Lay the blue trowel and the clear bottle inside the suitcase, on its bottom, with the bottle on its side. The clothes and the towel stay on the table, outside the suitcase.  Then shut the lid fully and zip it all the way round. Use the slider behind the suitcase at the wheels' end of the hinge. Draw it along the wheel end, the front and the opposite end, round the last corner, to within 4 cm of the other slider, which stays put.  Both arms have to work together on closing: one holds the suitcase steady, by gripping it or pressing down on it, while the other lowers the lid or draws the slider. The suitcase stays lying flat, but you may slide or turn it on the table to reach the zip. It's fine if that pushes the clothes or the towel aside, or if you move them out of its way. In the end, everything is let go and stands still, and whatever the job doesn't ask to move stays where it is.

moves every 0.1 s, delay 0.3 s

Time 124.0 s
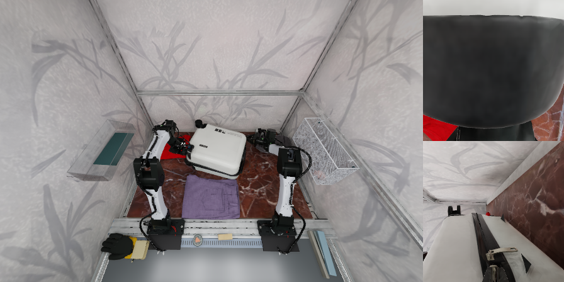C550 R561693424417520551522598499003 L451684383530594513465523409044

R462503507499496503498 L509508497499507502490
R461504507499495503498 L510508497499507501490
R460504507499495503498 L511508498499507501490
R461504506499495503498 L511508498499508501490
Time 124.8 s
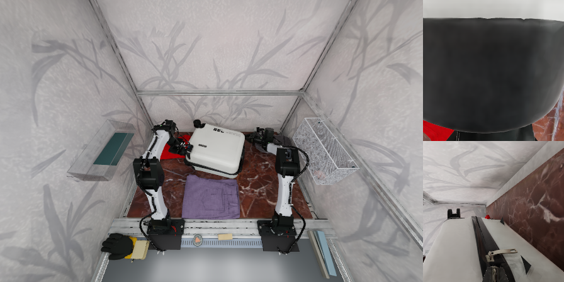C550 R558693427417520552523597499003 L449684383528595513467522408044

R465504501499495503498 L514508498500509500490
R465504501499495503498 L513508498499509500490
R465504501499495503498 L514508498499509500490
R465504501499495503498 L514508498500509500490
R476502502499497501514 L507504499500504500490
R487500503500500500513 L500500500500500500490
R490500502500500500522 L501500500500500500514
R505498504502501500513 L502500501500501500509
R509497503503501500508 L503500500500501500526
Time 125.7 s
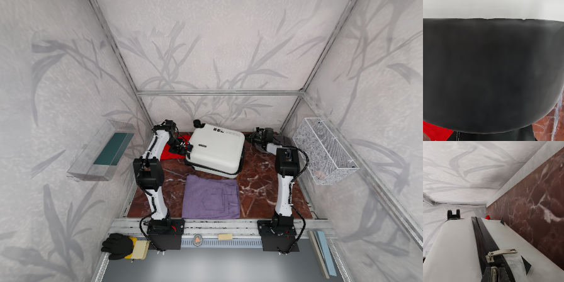C550 R556693427417521552523597498010 L449684383528595512468521408044

R514495504504501500500 L505500500500499499516
R522492500505501500500 L502489499500498498513
R528489495505501500500 L500479498500498498500
R536480488506504500500 L496464495501497498507
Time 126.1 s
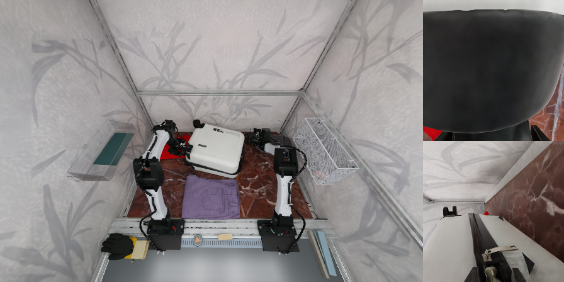C550 R553695426416522550523597495027 L448684383526596512465521409065

R541472483506507500500 L492454493502496497505
R535470488508507500500 L492463492501495497500
R529459489510510500505 L492469483501494496500
R523454489510514499505 L493471476502493495500
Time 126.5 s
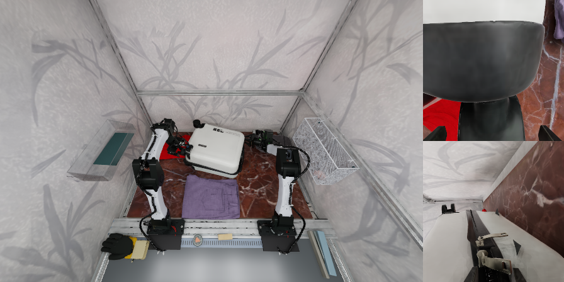C550 R558695421417524550523597491027 L447679382526596512463521409076

R522454488509516499500 L493468474505492495500
R525450493511518499500 L494468473507491494500
R526452498511518499500 L497473476507491494500
R526460500509518499500 L499479481506491493500
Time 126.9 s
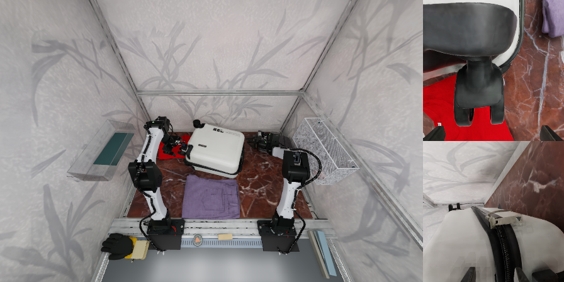C550 R563689412421525556522597488031 L443673378525596513467521408077

R525466502508516499500 L501482488507492493500
R523470504508515500500 L502484493507492493500
R521475507508512500500 L504485498506493493500
R520477508508511500505 L505485500506493493500
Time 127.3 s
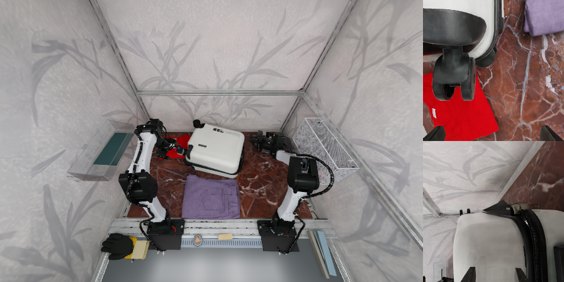C550 R566679406429525565522597487031 L439668368525595517471524407077

R519476508509510500505 L505486500506493493500
R518475507509509500500 L504486499505493493500
R518472506509509500500 L504485499506493493500
R517471507510509500500 L504485499506493493500
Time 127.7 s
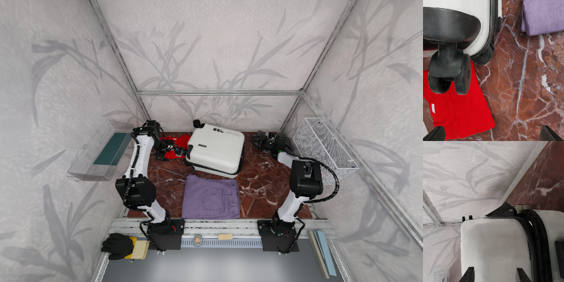C550 R568677405434526570522596485035 L437666365525595520473526407077

R517473506509509500500 L505486498505494493500
R516477507508507500500 L506486500505494493500
R515480509508506500500 L507487503505495493500
R514482510508505500500 L507489503504495494500
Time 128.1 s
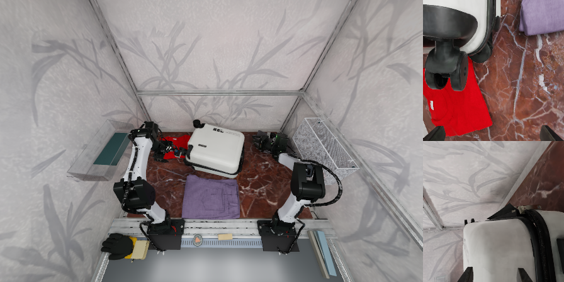C550 R569674403437526573522596485036 L436666363526594522476528407077

R514483510508505500500 L507489504504495494500
R514483510508505500500 L507489504504495494500
R514483510508505500500 L507489504504495494500
R514483510508505500500 L507489504504495494500
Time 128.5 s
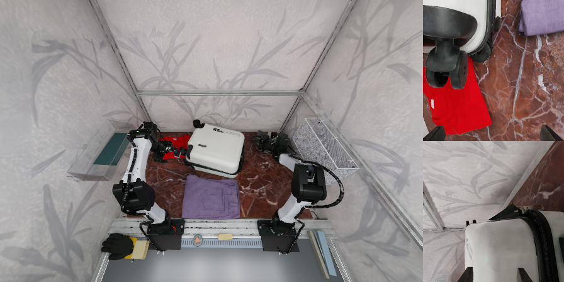C550 R569673403438525574522596485036 L436665363526594522476529407077

R514483510508505500500 L507489504504495494500
R513483509508505500500 L506490504504496495500
R512484509508504500500 L504493503503497496500
R510484508508503500500 L502496503502498498500
R510484508507503500500 L501498502
R510484508507503500500 L501499502
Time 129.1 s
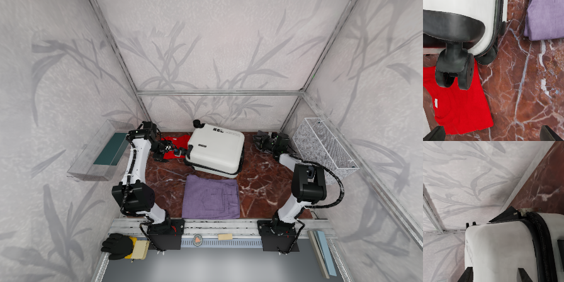C550 R570673403439526575522596485036 L438663363529592525480532407077

R510484508507503500500
R510484508507503500500
R510484508507503500500
R508485507507503500500
